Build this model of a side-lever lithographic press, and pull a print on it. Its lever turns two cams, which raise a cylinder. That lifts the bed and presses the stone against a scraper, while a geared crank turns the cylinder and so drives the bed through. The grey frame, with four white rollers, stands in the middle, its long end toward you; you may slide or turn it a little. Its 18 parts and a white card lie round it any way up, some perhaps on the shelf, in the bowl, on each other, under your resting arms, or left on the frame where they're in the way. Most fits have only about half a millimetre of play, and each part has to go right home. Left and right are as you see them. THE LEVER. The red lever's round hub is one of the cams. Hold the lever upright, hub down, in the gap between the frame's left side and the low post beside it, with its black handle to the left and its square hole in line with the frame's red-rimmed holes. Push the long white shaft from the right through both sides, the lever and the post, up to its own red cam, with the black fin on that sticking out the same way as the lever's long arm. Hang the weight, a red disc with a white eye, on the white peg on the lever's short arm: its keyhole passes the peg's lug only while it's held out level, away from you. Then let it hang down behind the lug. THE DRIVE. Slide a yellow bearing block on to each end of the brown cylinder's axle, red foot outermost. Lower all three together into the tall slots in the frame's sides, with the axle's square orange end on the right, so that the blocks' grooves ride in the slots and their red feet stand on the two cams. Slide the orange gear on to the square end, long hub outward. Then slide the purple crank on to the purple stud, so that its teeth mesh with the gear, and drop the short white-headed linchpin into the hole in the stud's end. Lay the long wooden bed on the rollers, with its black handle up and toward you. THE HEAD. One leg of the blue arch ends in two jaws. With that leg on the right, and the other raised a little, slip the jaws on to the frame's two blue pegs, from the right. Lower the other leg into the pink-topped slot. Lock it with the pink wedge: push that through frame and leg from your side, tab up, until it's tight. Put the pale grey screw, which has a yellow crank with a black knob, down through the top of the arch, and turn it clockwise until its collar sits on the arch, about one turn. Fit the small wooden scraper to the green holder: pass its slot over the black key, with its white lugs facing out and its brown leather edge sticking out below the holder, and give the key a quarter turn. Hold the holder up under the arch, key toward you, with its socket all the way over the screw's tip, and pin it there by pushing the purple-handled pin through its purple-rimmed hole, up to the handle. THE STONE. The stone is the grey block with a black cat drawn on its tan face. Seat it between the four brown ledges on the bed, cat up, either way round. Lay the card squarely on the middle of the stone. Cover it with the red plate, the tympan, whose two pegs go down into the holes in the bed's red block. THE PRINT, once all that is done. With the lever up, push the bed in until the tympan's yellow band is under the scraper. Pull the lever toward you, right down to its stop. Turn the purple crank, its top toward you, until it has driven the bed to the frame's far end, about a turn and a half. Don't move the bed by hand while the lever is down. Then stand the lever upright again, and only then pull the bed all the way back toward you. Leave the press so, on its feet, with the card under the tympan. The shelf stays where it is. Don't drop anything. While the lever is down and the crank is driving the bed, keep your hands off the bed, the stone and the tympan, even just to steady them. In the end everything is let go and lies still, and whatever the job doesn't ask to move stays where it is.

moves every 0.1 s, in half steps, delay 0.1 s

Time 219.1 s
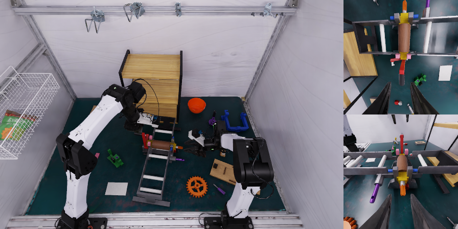C549 R512693372410542511517512598040 L460670381519598508483511402039

R556502466421550453500
R567506462416562448500
R574510458413572445500
R578518455417580444500
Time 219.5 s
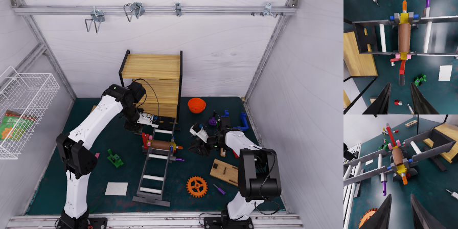C549 R519689368422561515542533585040 L460670381519598508483511402039

R580522456423586444500
R582528458431594444500
R585526461440600444500
R586528463450604444500
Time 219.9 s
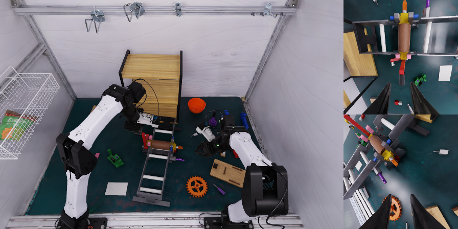C549 R529690363447583519579540547040 L460670381519598508483511402039

R589528467460608444500
R589534469471610447500
R589540469479610447500
R582548466488600451500
